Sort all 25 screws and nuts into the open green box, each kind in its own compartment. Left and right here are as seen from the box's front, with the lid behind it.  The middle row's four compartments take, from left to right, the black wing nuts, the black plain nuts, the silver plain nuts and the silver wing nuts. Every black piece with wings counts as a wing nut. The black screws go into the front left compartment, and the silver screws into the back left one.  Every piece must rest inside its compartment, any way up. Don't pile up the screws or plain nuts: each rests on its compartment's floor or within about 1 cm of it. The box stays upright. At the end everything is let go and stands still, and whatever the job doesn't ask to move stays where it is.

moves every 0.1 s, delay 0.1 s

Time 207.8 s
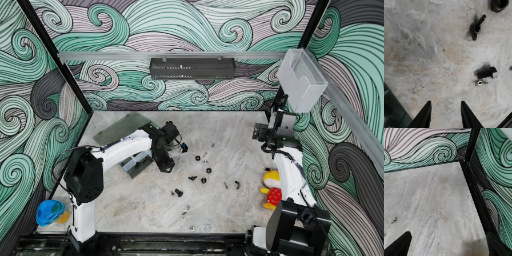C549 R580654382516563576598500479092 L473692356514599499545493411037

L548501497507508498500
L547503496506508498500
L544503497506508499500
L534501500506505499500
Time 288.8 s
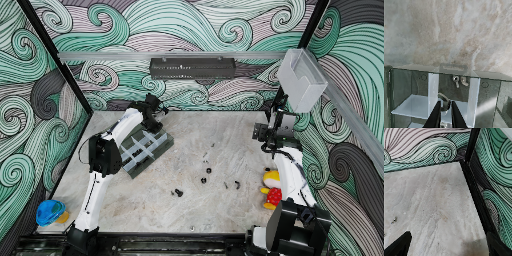C549 R580654382516563576598500479092 L448696416508595531579513440013

L501514501
L502508503
L503501506504500499490
L503498506504500499490
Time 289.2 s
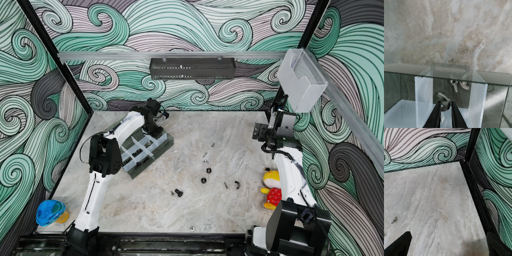C549 R580654382516563576598500479092 L448704415507596528579512439013

L502498505503500499490
L501500503
L501502502
L501504501
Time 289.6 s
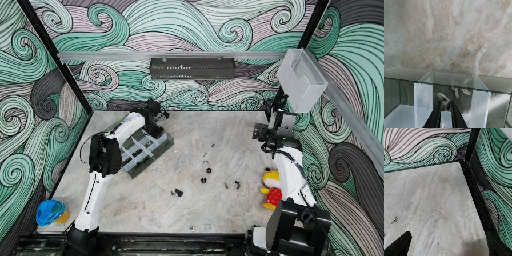C549 R580654382516563576598500479092 L449705416508595530579512440013

L501500502
L501497503
L501495503
L501495502
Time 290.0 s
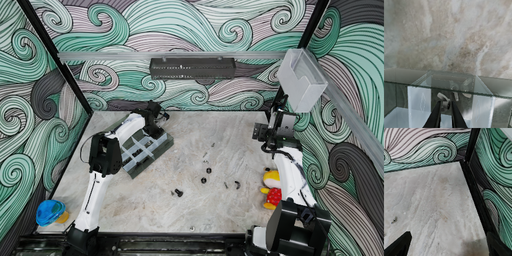C549 R580654382516563576598500479092 L449707416508595529579512440013

L501495502
L501495501
L501495501
L501495501
L501495501
L501495501
L501495501
L500496501
L500496501
L500496501
L501496501
L501496500
L501496500
L500496501
L500496501
L500496501
L501496500
L500496500
L500496500
L500496501
L500496500
L500496500501500500514
L500496500501500500508
L501495501501500500506
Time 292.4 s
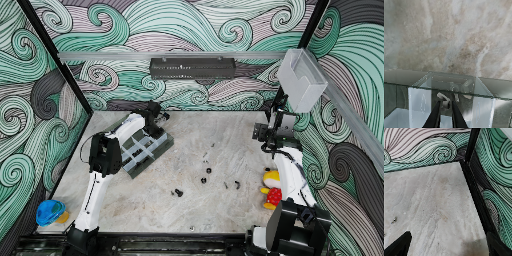C549 R580654382516563576598500479092 L449707416508595530579512440018

L500495501
L500494501
L500494501
L500494501
L501482501503500499500
L500469501505500498500
L501447501507499497500
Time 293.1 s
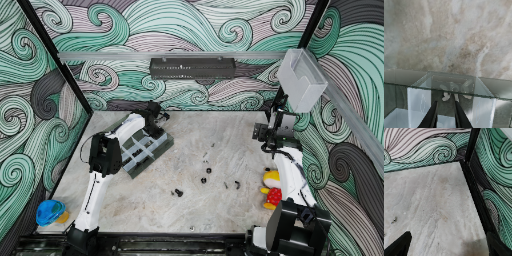C549 R580654382516563576598500479092 L449707416508595530579512440021

L502427500509499496500
L513429492508504496500
L524440485506507496500
L532456476502511496500
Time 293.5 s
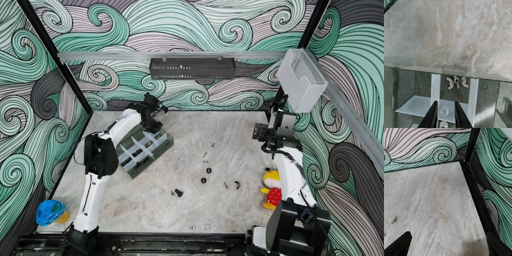C549 R580654382516563576598500479092 L449692416511592537579514440021

L541475470499514496513
L543485468498515497513
L541489468498515497508
L528490476499511497500
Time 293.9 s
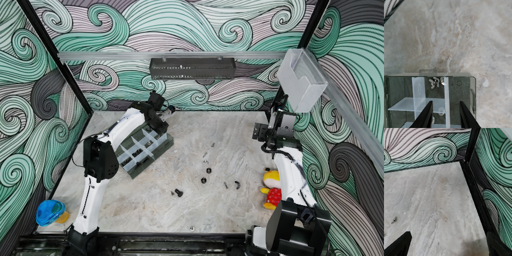C549 R580654382516563576598500479092 L461686409518592535571512431033

L527492477499511497500
L529494477500512496500
L536495475500514496500
L532493479501512496500
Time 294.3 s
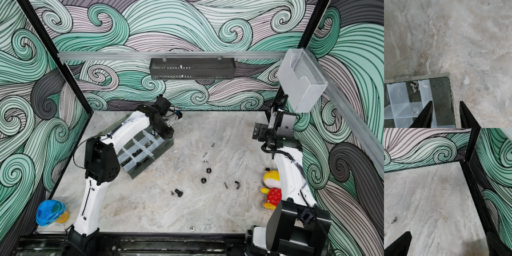C549 R580654382516563576598500479092 L469687401523593529563508423033

L535493480502512495500
L535495479501512495500
L537497477501514495500
L531494482501511496500
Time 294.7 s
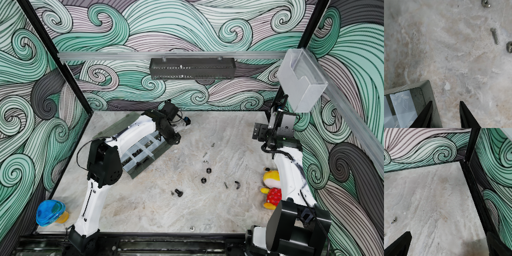C549 R580654382516563576598500479092 L480689394529593524552505415033

L533497479500512496500
L534500478499512496500
L538504475499514496500
L532505480499512497500
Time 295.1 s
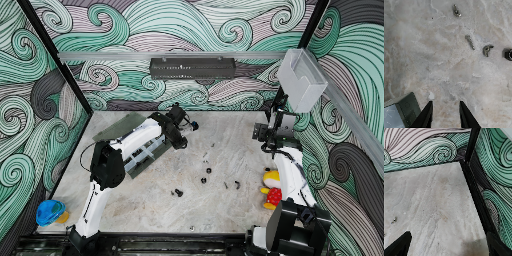C549 R580654382516563576598500479092 L488689388533592520544504410033

L533509480498512497500
L534514480497512498500
L536517479497513498500
L531516480497511498500
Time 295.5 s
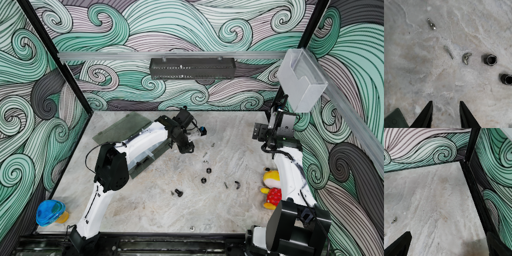C549 R580654382516563576598500479092 L498691382538591516533502406033

L525519485497508499500
L520520493498505499500
L517521499499503499500
L515521499499503499500
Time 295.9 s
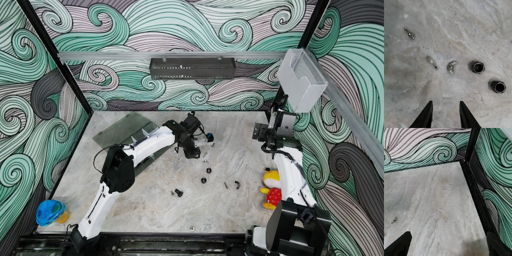C549 R580654382516563576598500479092 L504696378539592511526500403033

L515517498499503499500
L515513498500503498500
L515511498500503498500
L514511498500502498500
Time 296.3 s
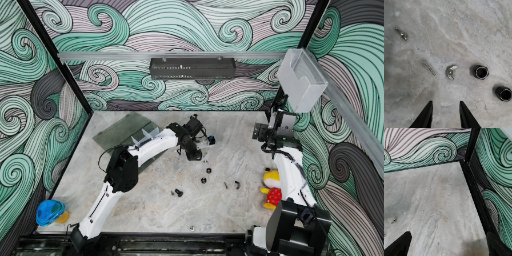C549 R580654382516563576598500479092 L506700377539592510525500403033

L513513498
L513514498
L511511498
L510508498
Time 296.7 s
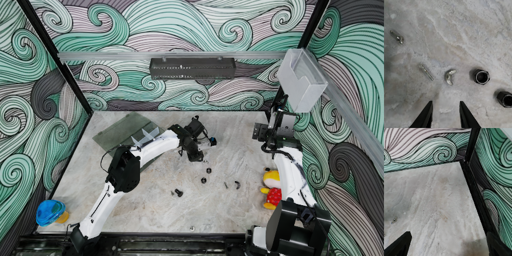C549 R580654382516563576598500479092 L508702377539592510524500403033

L508505498
L508504498
L507504498
L507505498
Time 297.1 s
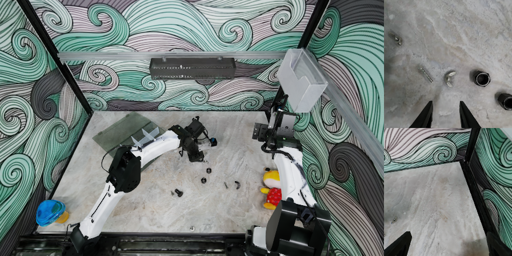C549 R580654382516563576598500479092 L508702377539591510524500403033

L507505498
L507505498
L507505498
L507505498
L507505498
L506504497
L504504497
L502502498
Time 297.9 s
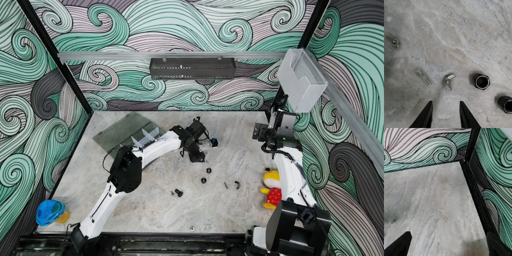C549 R580654382516563576598500479092 L510703377540591510523500403033

L502502499
L502502499
L501502499
L501502499
L502502499
L501502499
L501502499
L501502499
L501502499
L501502499
L501502499
L505509500499501500500
L507515501
L509519501
L507518499
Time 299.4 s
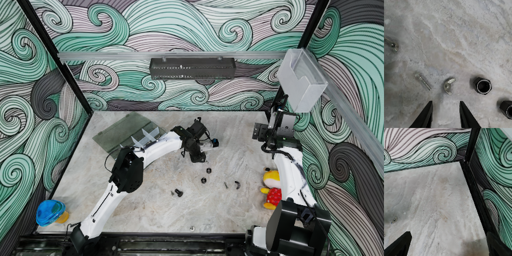C549 R580654382516563576598500479092 L511706377540591509523499403033

L507512500500502500500
L507507501
L507505503
L506507502
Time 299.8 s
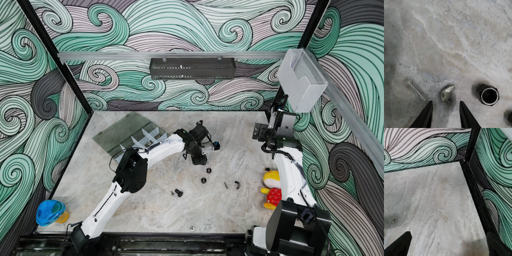C549 R580654382516563576598500479092 L513710377540591508522499402033

L506509501
L505508500
L503505499
L502501500
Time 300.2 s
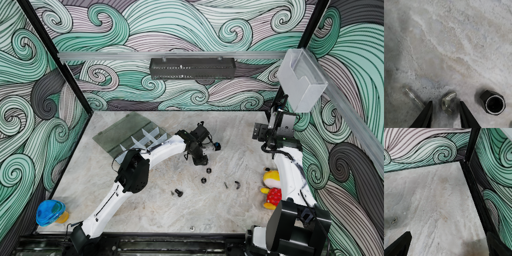C549 R580654382516563576598500479092 L514712378540591508522499402033

hold
hold
hold
L501501499500501500467
L501501499500501500467
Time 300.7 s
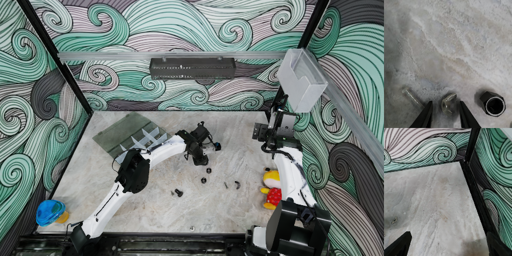C549 R580654382516563576598500479092 L514712378540591508521499402024

L501501499500501500486
L501501500500501500491
L501501500500501500491
L500501499500500500491
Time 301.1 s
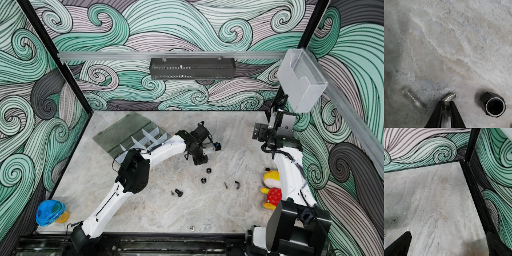C549 R580654382516563576598500479092 L515712378540591508521499402011

hold
L499501498
L499501498
L498501498
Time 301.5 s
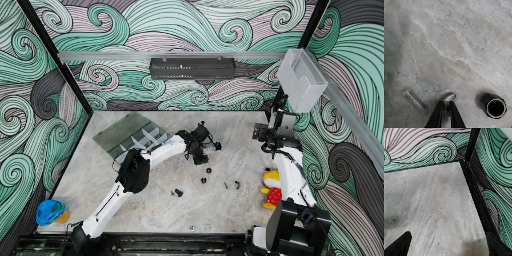C549 R580654382516563576598500479092 L515712378541591508521500402011

L498501498
L498502498
L498502498
L498501498
L498502498
L498502498
L498501498
L498501498
L498502498
L498502498
L498502498
L498502498
L498501498
L498501498
L498501498
L498502498
L498502498
L498501498
L498501499
L498501499
L498501499
L498487499500500500491
L498474499501500499491
L486455505501497498491
L475437513502494497491
L460426524504490496491
L466436522504491496491
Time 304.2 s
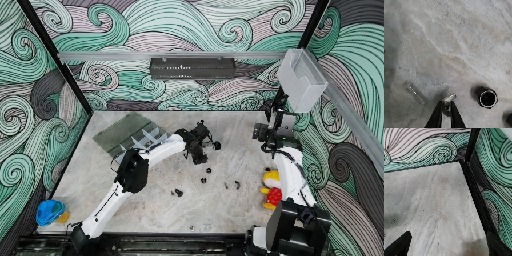C549 R580654382516563576598500479092 L513707378540591508522499402011

L455444527503489497491
L455465523501489499491
L452477520499489501491
L453479519499489500491
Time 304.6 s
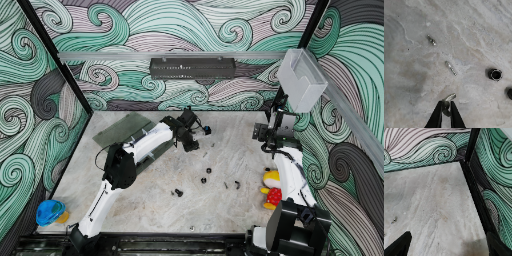C549 R580654382516563576598500479092 L501693387543589516531502405011

L464477516500491499491
L464477517501491499491
L463477518501491499491
L457480520501490499491
